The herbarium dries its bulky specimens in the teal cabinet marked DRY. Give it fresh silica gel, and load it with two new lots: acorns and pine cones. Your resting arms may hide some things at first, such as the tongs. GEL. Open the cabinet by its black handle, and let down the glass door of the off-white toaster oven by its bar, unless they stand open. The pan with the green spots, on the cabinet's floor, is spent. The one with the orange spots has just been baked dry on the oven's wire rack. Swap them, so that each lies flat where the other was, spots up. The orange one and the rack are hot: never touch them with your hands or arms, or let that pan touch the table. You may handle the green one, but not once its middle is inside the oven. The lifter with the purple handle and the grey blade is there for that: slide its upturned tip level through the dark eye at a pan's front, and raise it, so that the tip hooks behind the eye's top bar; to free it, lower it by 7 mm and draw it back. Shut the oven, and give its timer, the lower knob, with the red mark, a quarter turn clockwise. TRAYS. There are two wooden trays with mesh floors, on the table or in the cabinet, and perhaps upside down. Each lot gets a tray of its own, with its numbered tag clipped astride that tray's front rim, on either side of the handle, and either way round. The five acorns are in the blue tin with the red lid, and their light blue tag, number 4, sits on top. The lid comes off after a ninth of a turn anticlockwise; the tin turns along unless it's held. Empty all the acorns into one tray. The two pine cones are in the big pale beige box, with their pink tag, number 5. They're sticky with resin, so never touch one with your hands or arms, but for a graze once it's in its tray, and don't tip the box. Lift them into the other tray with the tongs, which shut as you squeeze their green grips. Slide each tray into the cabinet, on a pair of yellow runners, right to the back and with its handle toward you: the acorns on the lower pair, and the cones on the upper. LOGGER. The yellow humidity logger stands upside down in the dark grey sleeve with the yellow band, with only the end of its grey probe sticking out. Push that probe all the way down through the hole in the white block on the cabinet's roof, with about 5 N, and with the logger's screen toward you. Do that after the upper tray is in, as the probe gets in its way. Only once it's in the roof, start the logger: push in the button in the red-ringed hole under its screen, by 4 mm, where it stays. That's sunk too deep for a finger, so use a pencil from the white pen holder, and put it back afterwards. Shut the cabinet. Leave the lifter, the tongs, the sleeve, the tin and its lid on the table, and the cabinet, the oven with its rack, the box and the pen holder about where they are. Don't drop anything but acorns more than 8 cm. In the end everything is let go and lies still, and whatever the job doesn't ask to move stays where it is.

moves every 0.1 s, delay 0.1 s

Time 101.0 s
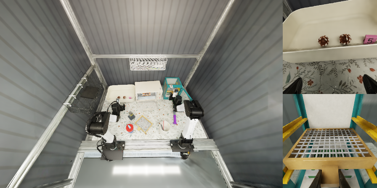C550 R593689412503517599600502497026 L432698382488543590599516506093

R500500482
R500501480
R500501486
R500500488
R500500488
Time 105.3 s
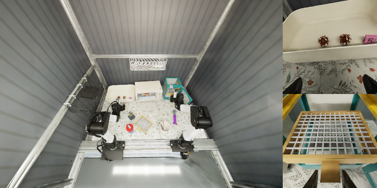C550 R592690401502550587600501497039 L432698382488543590599516506093

R501498501
hold
hold
hold
R500500500500500500461
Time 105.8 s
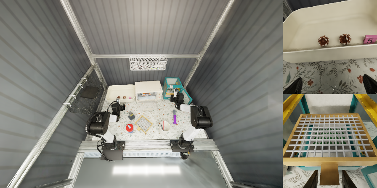C550 R593689402503549587600501496039 L432698382488543590599516506093

R500500500500500500461
R500500500500500500475
R500500500500500500475
R500500500500500500475
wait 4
R500500494
R500500488
R500500481
R499500478
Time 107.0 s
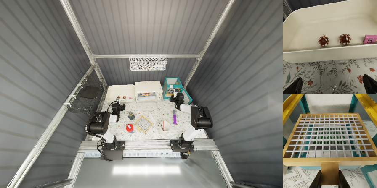C550 R593689400503550587600501496026 L432698382488543590599516506093

R499500472
R499500468
R498500464
R498500464
R498500464500499500490
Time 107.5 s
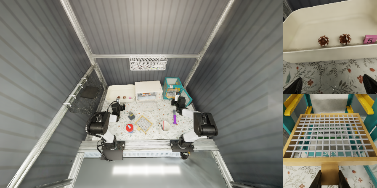C550 R592689387503550587600501496026 L432698382488543590599516506093

R498501464
R499502476
R499503478
R499505479
R498506476
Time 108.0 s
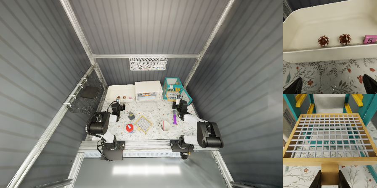C550 R592688377503549587600501496026 L432698382488543590599516506093

R498504483
R499504486
R499505487
R499506486
R499505487
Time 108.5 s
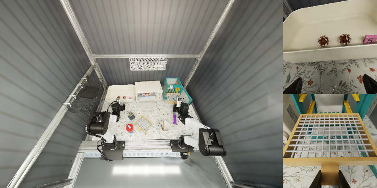C550 R592687371503549587600501496026 L432698382488543590599516506093

R499505488
R498505488
R498506488
R499506491
R499506494
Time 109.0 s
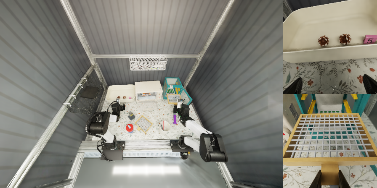C550 R592687367503549587600501496026 L432698382488543590599516506093

R499506497
R499505497
R499505498
R499505498
R499503498
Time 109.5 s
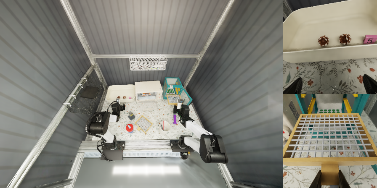C550 R592688366503550587600501496026 L432698382488543590599516506093

hold
R499498501
R499497502
R500497501
R500498501
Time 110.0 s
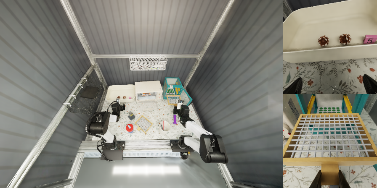C550 R592689366503550586600501496026 L432698382488543590599516506093

hold
hold
hold
hold
hold
R492496493497497506490 L509489494504505505460
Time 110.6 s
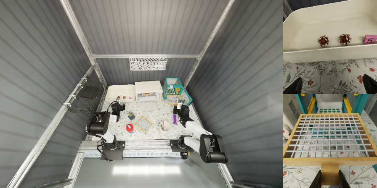C550 R592688366503550587600501496026 L432698382488543590599516506093

R484491485493494511490 L517478488507510510460
R485491485493494511490 L516476488508509510463
R481490484491493514490 L519466489511511512483
R478492481487491516490 L519463488512512514491
R481496483488493514490 L515473488509510512500
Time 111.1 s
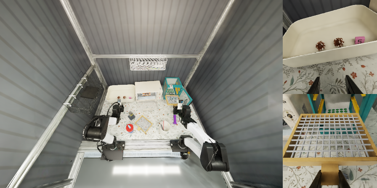C550 R587685362491552585599511503026 L437692378493536593597525498038

R478492481488492515490 L517470487511511513500
R475493478487491516490 L520470486511513514500
R480494481488492514490 L518476487509511512500
R477490480488491515490 L520470487510513513500
R474489478487490517490 L522471485510514515500
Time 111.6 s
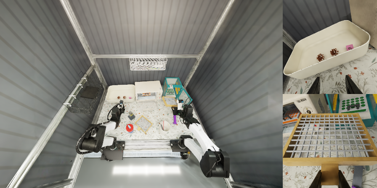C550 R580681357474558578595528511026 L444680373501523597591540489037

R468485475486488519490 L527471480511516517500
R464482474486487521490 L529474478511517519500
R463482474485486522490 L529482478510517520500
R462483473484486522490 L528486478510517521500
R461482474484486522490 L528490478510517521500
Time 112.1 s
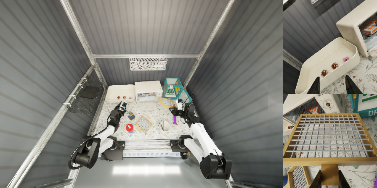C550 R570676350453558566585549517026 L453667366517507598579559482037

R460482474483486522490 L529491478511517521500
R461481476483486522490 L530493477511518520500
R461480477483486522490 L530493477511518520500
R461479479484486522490 L529494477512518520500
R461478480484486522490 L530496477513518520500
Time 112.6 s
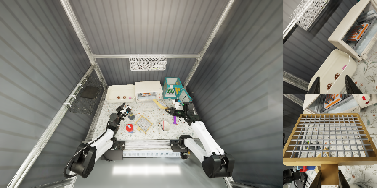C550 R555670343428552546565573520026 L465661356537497593557580479037

R461476482485486522490 L530501476512518521500
R461473485486486523490 L530501476513518520500
R460470488487486523490 L530500475514518520500
R460469490488487523490 L530503475513518520500
R460469491488487522490 L530505475514518520500
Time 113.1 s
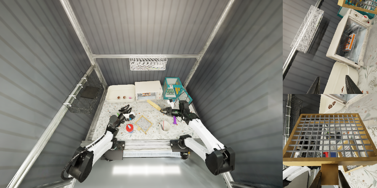C550 R542665338412539527544589515026 L474661349555495583535592483037

R461471491488487522490 L529507475513518519500
R464476492487487521490 L527511477512517519500
R469479493488489518490 L524511479511515517500
R474480495490491516490 L520511481509513514500
R483482496494494511490 L514510486506509510500
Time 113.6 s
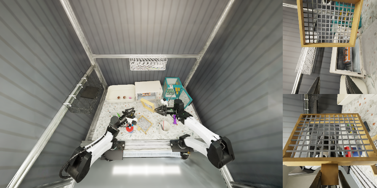C550 R528658336402519510520598506026 L484661341571495570512599494037

R486486497496494509490 L511511489504507509500
R488489497496495508490 L510511490503507508500
R487493497495495507490 L510511490502507508500
R488494496495495506490 L509511491502506507500
R489493497496496505490 L509509491501506506500
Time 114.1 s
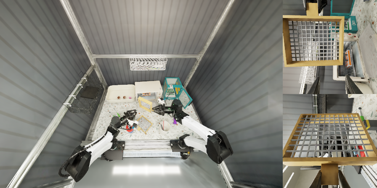C550 R522653335400507503507600501026 L488663337577498563502600501037

R490494498497496505490 L508508492502505506500
R490496498496496505490 L508508492501505506500
R491498499496497504490 L507507493501505505500
R494499499497498502490 L505505495500504503500
R496499499 L504503497500503502500
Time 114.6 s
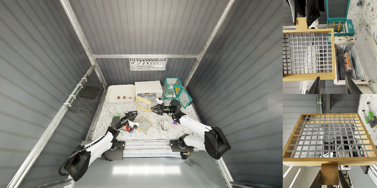C550 R519651335400502500502600498026 L490665335580500560497600504037

R498501499 L503503497
R498502499 L502502497
R498503500 L502501497
R498503500 L502500498
R498502500 L502500498
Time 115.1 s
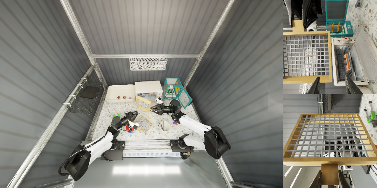C550 R519650334400501500501600498026 L491666335581501559495600504037

R498502500
R499502500
hold
L499498501
L500498501
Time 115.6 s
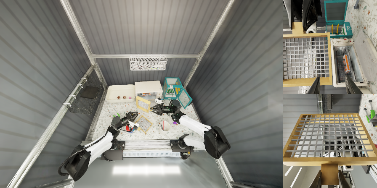C550 R518651334400501499501600498026 L491666334582502558495600504037

L500498501
L499498501
L499498501
L500498501
hold
hold
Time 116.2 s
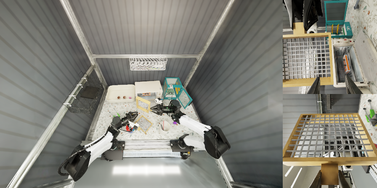C550 R518651334400502499502600497026 L491666334582502558495600504037

hold
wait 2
L509500509
L517500516500499499500
L520498518
L516494516502497497500
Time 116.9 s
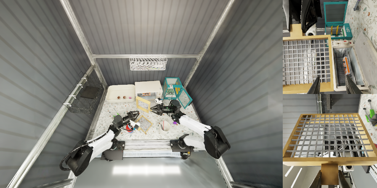C550 R518651334400502499502600497026 L495668336583505556493600501037

L512485513505497495500
L511482513505497495500
L509488512503497496500
L507492509502497497500
L504494505501498497500
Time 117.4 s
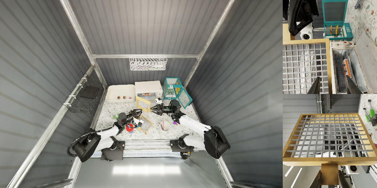C550 R518651334400502499502600497026 L501667341582504557494600502037

L503495505501498497500
L504496506500498497500
L506496507
L506496506
L503496504
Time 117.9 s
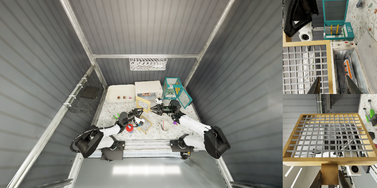C550 R518651334400502499502600497026 L503667344581503558494600503037

L501497502
L500497501
L500497501
L500498501
L500498501
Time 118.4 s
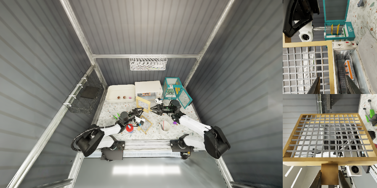C550 R518651334400502499502600497026 L504666344581503558495600503037

hold
hold
L500499500500500499464
L500500500500500500464
L500501499500500500485
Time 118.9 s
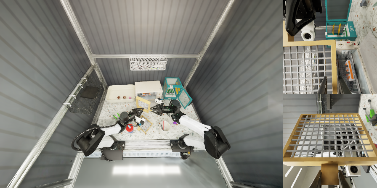C550 R518651334400501499501600497026 L504666345581501559497600503011

hold
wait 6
R500500500501500500525
R500500500501500500525
R500500500500500500522
L498501501
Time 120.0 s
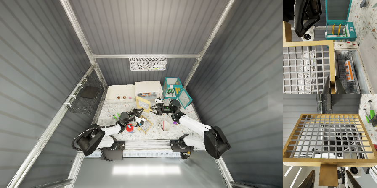C550 R518651334400501499501600498049 L504665344581501559497600502006

L498502501
L498502501
R515500501 L499502500
R530501502
R537501501
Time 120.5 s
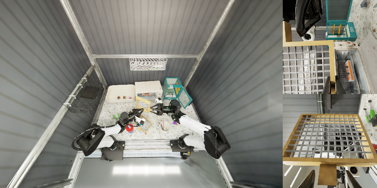C550 R520651335400501500501600499049 L504665344581501559498600502006

R539505503500505498500
R536509506501508496500
R531512513503513494500 L509505501493501505496
R526515520505517493500 L519508501486501509496
R522517522505519491500 L526509503481501512496
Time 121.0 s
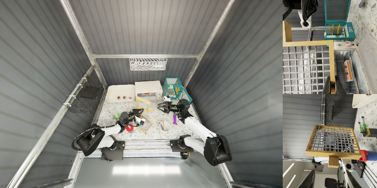C550 R535649341401502513503600506049 L505667344581504558495600499006

R523517525506522490500 L530508503478500513496
R527516527507523488500 L527516504475499515496
R529516527507524487500 L526523503472498517496
R531517526507523485500 L525529502471498518496
R532516524507523484500 L524531500470498518496
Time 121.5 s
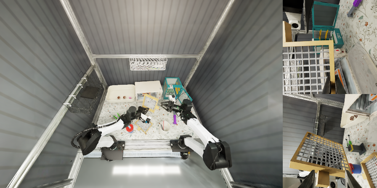C550 R545654350409512540519597513049 L519667346580531552479595475006

R534516521506522482500 L523530498471499517496
R536517518506521481500 L524527497471499516496
R538518514504520479500 L524525495472499516496
R539519511503520478500 L524524494472499516496
R539520508502519477500 L523525493472499516496
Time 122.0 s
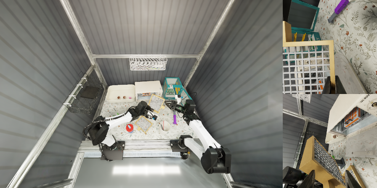C550 R556657356425524561540590514049 L529674347572557539464579451006

R540521505501518477500 L522526492471500516496
R542522502499517476500 L522528489471501516496
R542522499498516475500 L522529486470501516496
R542521495497515474500 L522530484470502516496
R542521492496514474500 L521530483470502516496
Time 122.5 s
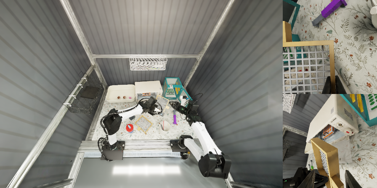C550 R571663357448540576566575505049 L541682350560577521453555431006

R542521488495513474500 L520531482469502516496
R542521485493512474500 L518531480469501517496
R541521481491511474500 L517533478469501517496
R541521478490510474500 L515535475468501518496
R540521475488509474500 L506535471473501515496
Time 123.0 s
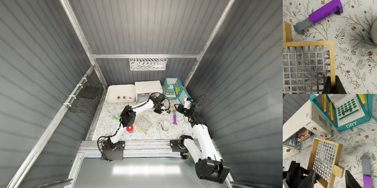C550 R585668353474555579585552491049 L554693352547588497446526420006

R539520472487508474500 L497535468478501512496
R537519469486507475500 L488532465483501510496
R533518469486506476500 L492526471488501506496
R525515473487504482500 L495523478491501504496
R521513476488503485500 L498514484493500502496
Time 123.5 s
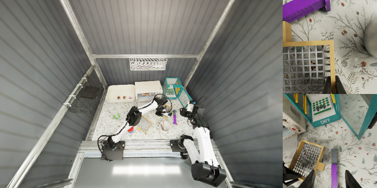C550 R599672343501569572596520479049 L555708345535592481444505418006

R519510478489503487500 L501506489495500499496
R517509479490503489500 L501505490495500499496
R514507481492503490500 L500505489494501500496
R512506484493503492500 L501501489495501500496
R509505487494502494500 L501500489495501500496
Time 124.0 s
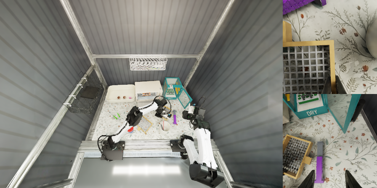C550 R604674338512574566597507476049 L555711345536592482444505417006

R507505490495502496500 L500504489495501500496
R505503492496502498500 L499507488494501501496
R504503494497502499500 L498510488494501501496
R503502495498502499500 L498509488494501501496
R503502495498502499500 L498508487494501501496
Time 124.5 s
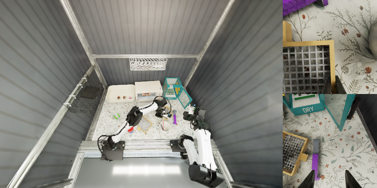C550 R605674336515575564597502476049 L556712345537591482444507417006

R502502496 L498505488494501501496
R502501496 L498503488494501501496
R501501497 L498502488494501501496
L498502487494501502496
L497503488494501502496
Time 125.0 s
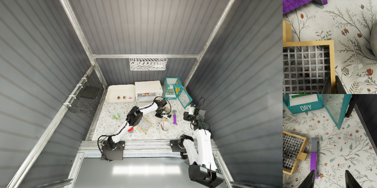C550 R606675335516576563597500474049 L556712345537591482444506417006

L497503490495500502496
L497503494497500502496
L498503498
L498503500
L499502500
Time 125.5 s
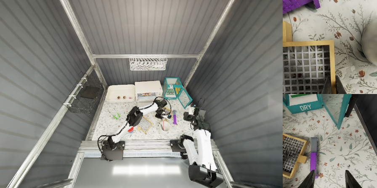C550 R606675335517576563597500474049 L555713342536591477443501418006

L500501501
L501499502
L501499502
L501499502
L501499502
L501499502
L501499502
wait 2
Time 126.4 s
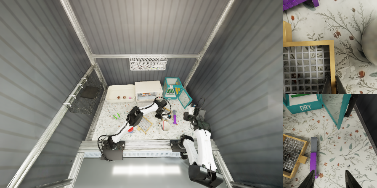C550 R606675335517576563597500474049 L555713342535591477443501418006

hold
hold
L500500500500500500526
L500500501500500500526
L500500500500500500519
hold
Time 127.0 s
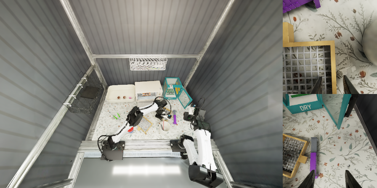C550 R606675335517576563597500474049 L556713342536590477443502418031

L498502499
L498502499
R496505501501500501489 L496488504
R492511502501499501489 L494474509499499500500
R491513501500499500493 L494470510
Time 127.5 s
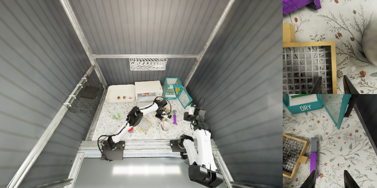C550 R605675335517576563597501474042 L556711342536590478443502418031

R490519501 L487467512499496501530
R492519501499500500500 L476470513498492504530
R494518500 L474472512498491504516
R494518500 L470466515499486504500
R492519501501501499500 L468458518501483503500
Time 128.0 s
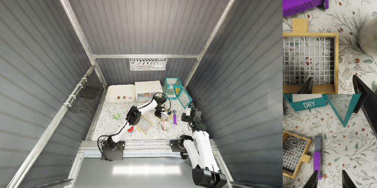C550 R601679335514576564597502476039 L552704347535591478448499414061

R493518501 L469457517502483502500
R494518500 L465459517502481503500
R495517501501501499500 L461464517501479504500
R495517501 L465472513501481504500
R494518501 L462471513501480504500
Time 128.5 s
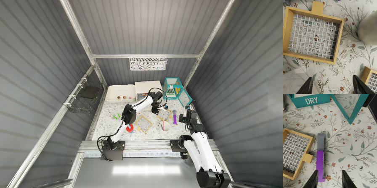C550 R598685335514575565597502477039 L542692353536592485467497406061

R493518501 L460469512501479504500
R494517501 L465471510502482503500
R495518500 L462470510502480503500
R494518501501502499500 L459470509502478503500
R495517501 L463475507501481503500
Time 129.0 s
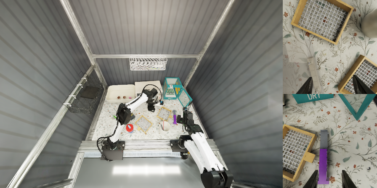C550 R594690336513575565598502478039 L529685357534594492489496401061

R495518500 L460473507502480503500
R495519501501502498500 L458474506502478503500
R495518500 L463478503502481503500
R495519500 L460476503502480503500
R495519501501502498500 L458476502502478503500
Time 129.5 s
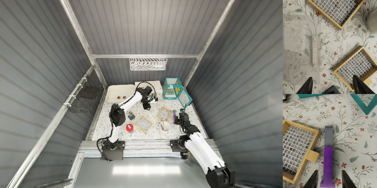C550 R591696336512574566598502480039 L516678359532595499513495401061

R496517500 L462481500502481503500
R499512500 L459480499502479502500
R502506500 L457480497502478502500
R503505500 L463483498502482502500
R502506498 L461482497503480502500
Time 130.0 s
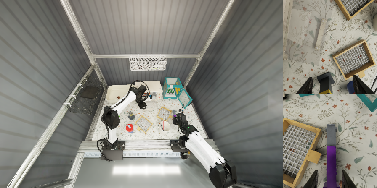C550 R589699337513573567598502479039 L503673359529596505536495407061

R502507497 L458483495503478502500
R502507497 L464488494502481503500
R502507497 L461485495503479502500
R502504498 L458486493503477502500
R501502499 L464490493503481502500
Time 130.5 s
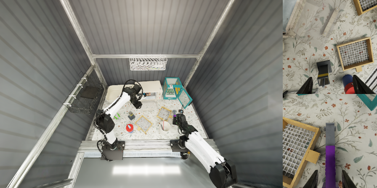C550 R589700336514573566598501478039 L490669357525596512556496417061

L461488491503479502500
L460489489504477502500
L466493490503482502500
L463492489503480502500
L461493487503477502500
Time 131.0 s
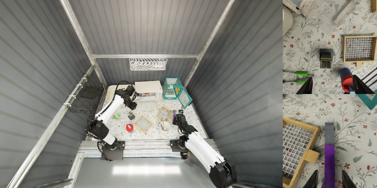C550 R589701336515573566597500478039 L477666353520596518574497432061

L454496482503473503500
L452495480504471503500
L453495479504471502500
L454498478504471502500
L455502476504471502500
